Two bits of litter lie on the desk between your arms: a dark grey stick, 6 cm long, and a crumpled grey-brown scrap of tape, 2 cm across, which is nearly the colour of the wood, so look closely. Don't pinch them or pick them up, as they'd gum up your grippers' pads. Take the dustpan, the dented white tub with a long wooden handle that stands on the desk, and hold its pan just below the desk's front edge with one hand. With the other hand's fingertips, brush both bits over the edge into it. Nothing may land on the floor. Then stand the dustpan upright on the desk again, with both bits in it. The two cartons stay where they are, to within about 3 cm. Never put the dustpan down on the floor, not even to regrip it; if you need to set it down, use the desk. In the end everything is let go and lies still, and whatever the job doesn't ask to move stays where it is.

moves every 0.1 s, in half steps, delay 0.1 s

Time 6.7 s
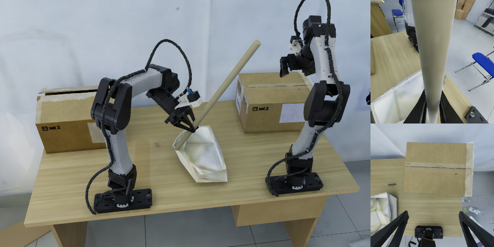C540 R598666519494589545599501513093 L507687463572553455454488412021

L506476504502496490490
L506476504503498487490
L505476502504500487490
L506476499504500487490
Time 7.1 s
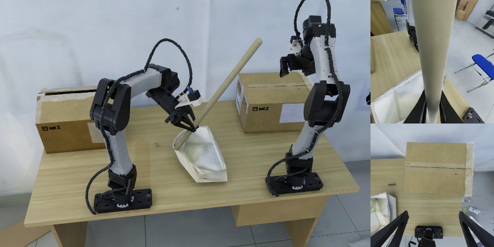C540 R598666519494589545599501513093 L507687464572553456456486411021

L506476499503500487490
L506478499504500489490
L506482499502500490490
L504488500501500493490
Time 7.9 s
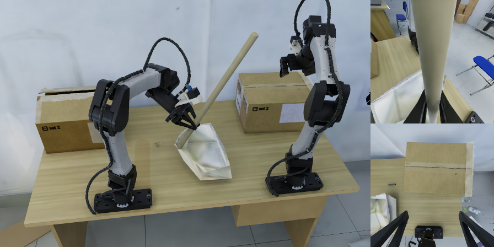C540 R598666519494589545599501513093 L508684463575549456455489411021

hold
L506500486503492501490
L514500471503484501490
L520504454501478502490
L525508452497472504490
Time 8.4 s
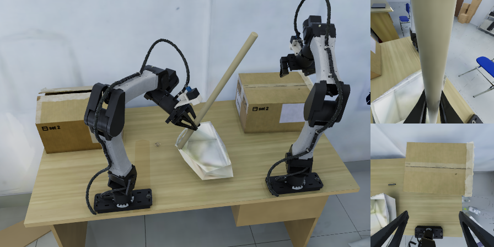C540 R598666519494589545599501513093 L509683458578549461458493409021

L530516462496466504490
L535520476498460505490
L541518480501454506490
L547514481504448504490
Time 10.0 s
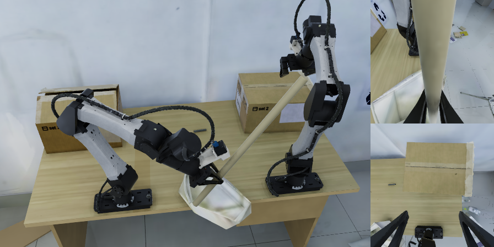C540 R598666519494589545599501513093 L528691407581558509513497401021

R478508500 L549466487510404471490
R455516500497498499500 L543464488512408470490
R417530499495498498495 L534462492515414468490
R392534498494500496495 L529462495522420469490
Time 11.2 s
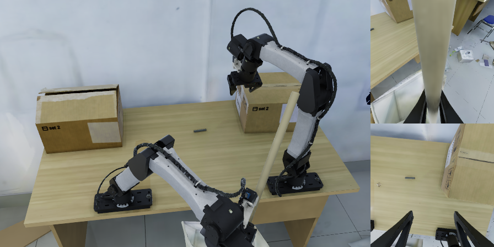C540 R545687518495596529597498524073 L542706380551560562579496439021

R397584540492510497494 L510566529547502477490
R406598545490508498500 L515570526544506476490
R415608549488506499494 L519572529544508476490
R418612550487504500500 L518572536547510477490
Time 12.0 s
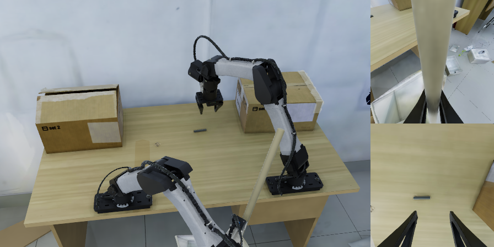C540 R518725533501599514598496522060 L538737388547554570581504442021

R471584505494500501500 L515448593554514478490
R481566503 L519434578550516475490
R487538500 L521430552546516475490
R493526495 L518434536545516478490
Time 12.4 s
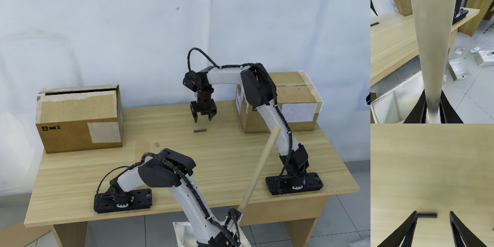C540 R515736535500599512598498522060 L537739399548550572581506442021

R496518493 L516436528544514480490
R501518488 L513436527544512480490
R503518487494500496500 L511436530545510482490
R504518487494500496500 L509436531545510482490
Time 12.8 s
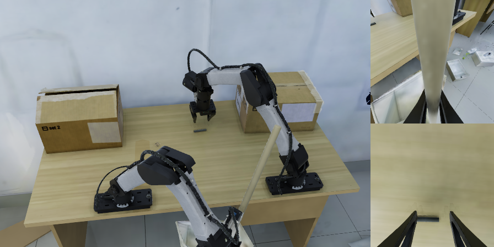C540 R514736535498599513598499522060 L538738398550550571580505440021

R504514489496500496500 L508438530545510482490
R505506493 L510440524540508482490
R503500496 L513444518536508482490
R504498498 L517450512529508481490
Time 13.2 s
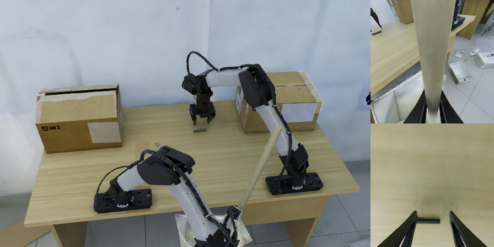C540 R514738534499599511598498522060 L537736401551543575579511440021

R503496501 L517456507522506482490
L518464505518506482490
L514470502515504486490
R499496503 L512476501512504488490
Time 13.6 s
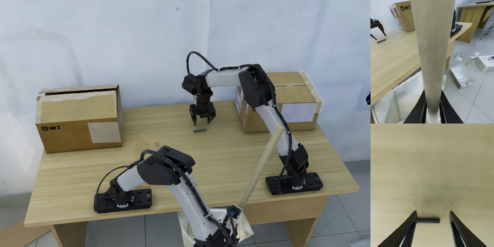C540 R515738533500599511598498522060 L538733402553536576578512439021

R499496503 L509482500508502489490
R500496504 L509488500505502493490
R500496504 L506494499
R499496503 L504498498
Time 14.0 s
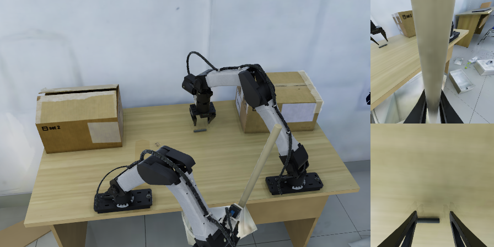C540 R515738533500599511598498522060 L539730403556531577578511439021

R499496503 L503502496
R499496503 L501502497
R499498503 L501504497
R499498503 L502504499
hold
L500504500
L499504498
R496500497500502500460 L499504498
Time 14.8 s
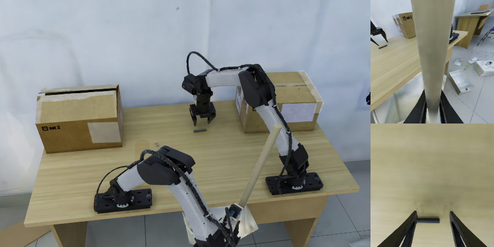C540 R515738533500599511598497522060 L540730403556530577578511439021

R491502496500502500460 L500504500
R487504493501502502480 L500504500
R484508490
R485512487
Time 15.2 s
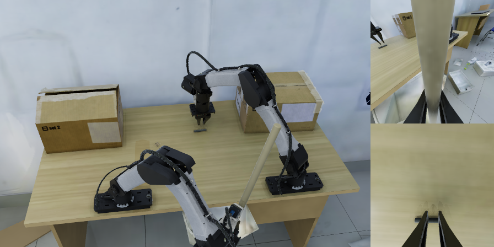C540 R514738533500599511598498521021 L540730403556530577578510439021

R488514488
R492518493
R497524495
R501528497
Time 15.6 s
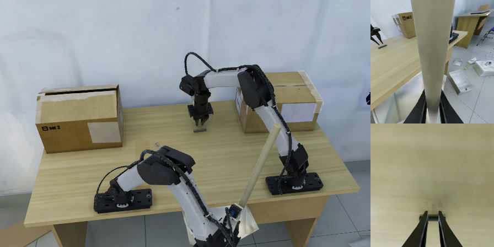C540 R512738532499599512598499521021 L540730402556530577578511439021

R503532496
R504532496
R504532494
R504532494
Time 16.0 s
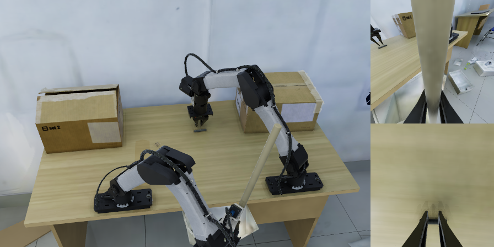C540 R511740532498599512598499521021 L540730402556530577578511439021

R504530494
R504530494
R505530493
R504532494
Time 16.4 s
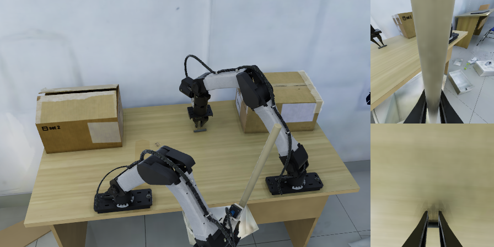C540 R511741532498599512598499521021 L540730402556530577578511439021

R505532493
R500500500500500500500
hold
R500500500
hold
R504500494499500498500
R505502488496500497500
R509502478
R510502466
R513502449
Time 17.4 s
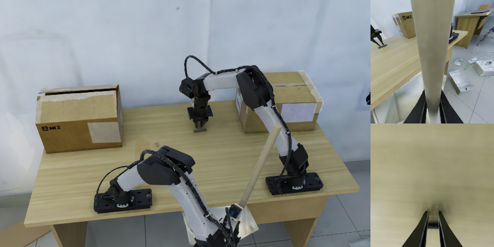C540 R512741532498599513598499521021 L540730402556531577578511439021

R516502434
R519502417
R522502409496502497500
R523502402
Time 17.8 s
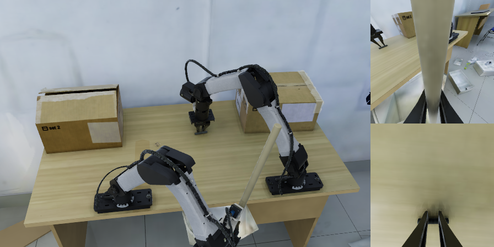C540 R514741521499599513598498521021 L540730402556531577578511439021

R522502400
R517502431
R518502433
R520502428496506502500
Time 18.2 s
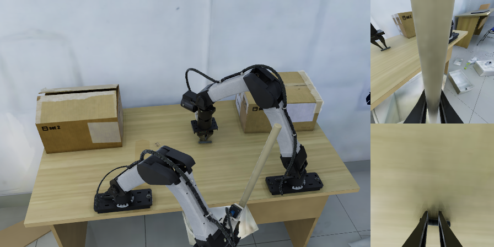C540 R516741510500599513598497521021 L540730402556531577578511439021

R520500437
R519502426
R520502423
R521500434
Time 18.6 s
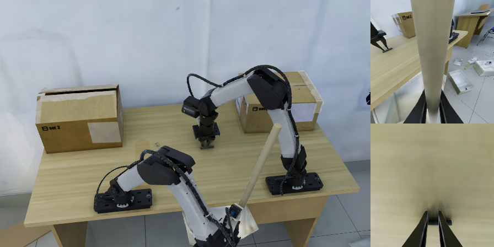C540 R518741500500599513598497520021 L540730402556531577578511439021

R521500425
R520500423496506502500
R520500437496506502500
R520500428496504500500
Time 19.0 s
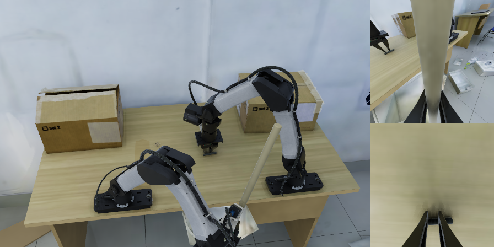C540 R520741489500599513598497521021 L540730402556531577578511439021

R521500425496506502500
R521500438496506500500
R523500428496504500500
R523500426496506500500
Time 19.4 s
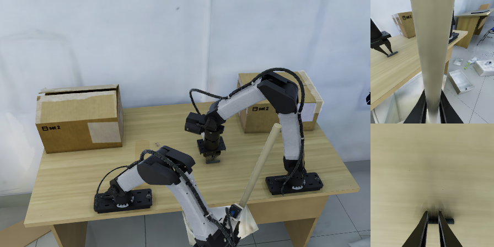C540 R521741480500599513598497520021 L540730402556531577578511439021

R523500439496506500500
R523500430496506500500
R523500426496508500500
R524500441497508499500
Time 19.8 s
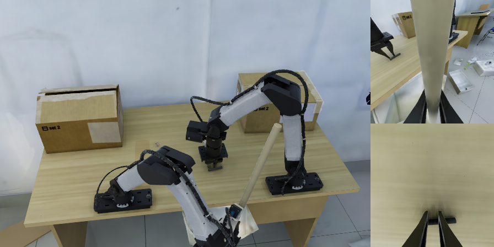C540 R523741470500599514598497519021 L540730402556531577578511439021

R524500432497506499500
R527500429497508499500
R528500444497508499500
R528500435496506497500
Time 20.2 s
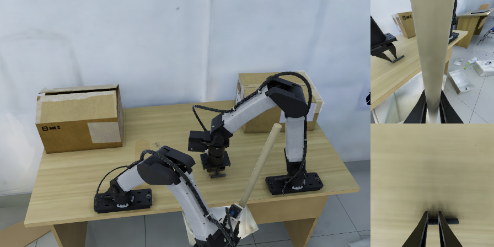C540 R524741459499599514598498519021 L540730402556531577578511439021

R531500431496508497500
R531498424496508497500
R534498420496508497500
R534500429496510497500
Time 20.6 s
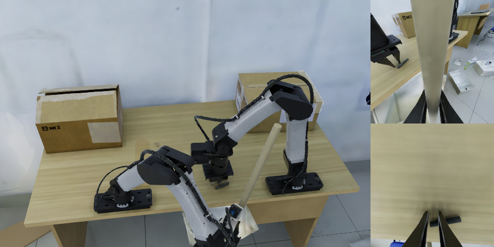C540 R526741447499599514598498519021 L540730402556531577578511439021

R531498433496510497500
R532498435496510497500
R531498436498510496500
R528498439498510496500
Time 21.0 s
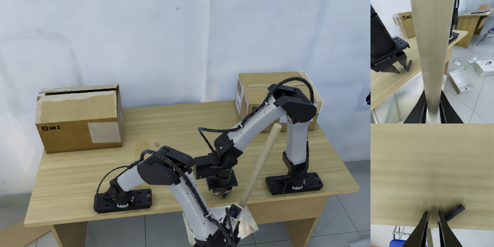C540 R528741436499599514598499518021 L540730402556531577578511439021

R523498444498510496500
R516474470498510496500
R512450492497508495500
R495448527502502495500
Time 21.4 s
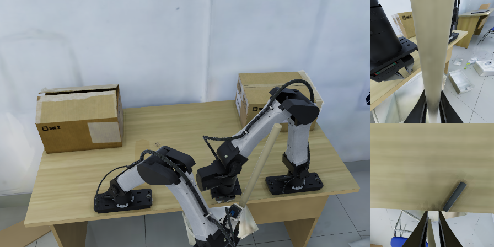C540 R529739429498599514599499516021 L540730402556531577578511439021

R478452551503496496500
R471464563505492497500
R466476571507486496500
R461486571510482497500
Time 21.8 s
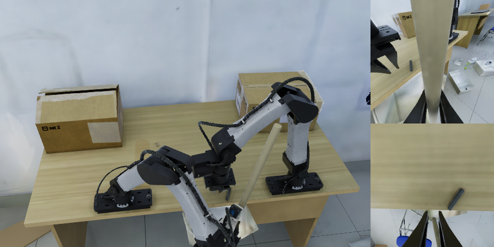C540 R523732437497599514599501515021 L540730402556531577578511439021

R455496576512480496500
R469502558512482496500
R464504558512480496505
R457500562513480498505
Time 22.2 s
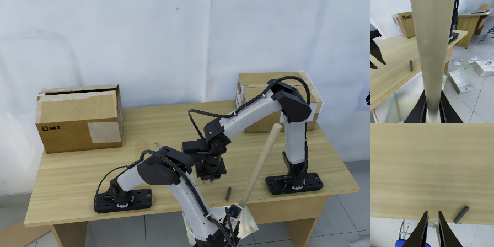C540 R516732446497598517598500520022 L540730402556531577578511439021

R444500571512480501500
R456500560512484501500
R458500559512482501500
R454500561512482501500
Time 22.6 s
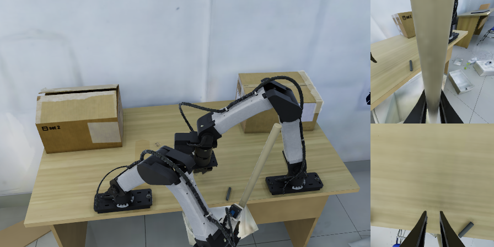C540 R509731456495598521597500525025 L540730402556531577578511439021

R443500569512480501500
R454500561512484501500
R454500561512484501500
R452500562512482501500
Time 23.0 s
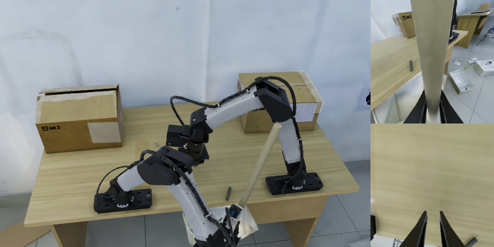C540 R501731464492597524595500531025 L540730402556531577578511439021

R444502571512482501500
R459502561511486499500
R456502560511484499505
R452500562511482499505
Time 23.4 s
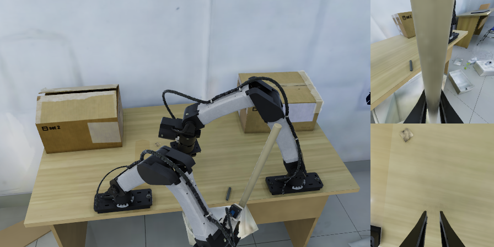C540 R493731473490596527593500536027 L540730402556531577578511439021

R442500571512482501500
R461502560511486499500
R461504560511486499500
R454504561511484499500
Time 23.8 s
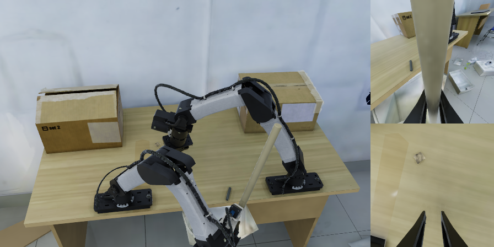C540 R485731482487595530591500541030 L540730402556531577578511439021

R441502570512482501500
R460504558511486499500
R463504561511486499500
R457504562511484499500
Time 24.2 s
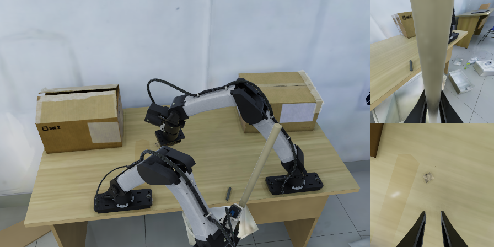C540 R477731491483593532589500546030 L540730402556531577578511439021

R445504570511484499500
R460506558508486498500
R473516549507488496505
R481522538506488495505
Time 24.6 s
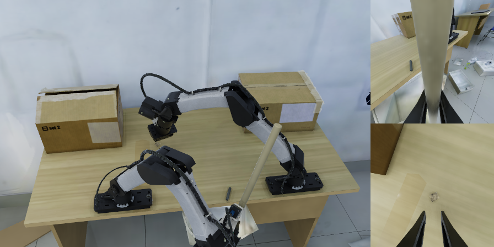C540 R469730500479591535586500550032 L540730402556531577578511439021

R476524537504490496500
R479524535504492496500
R485520532503494496500
R493516521503494496500
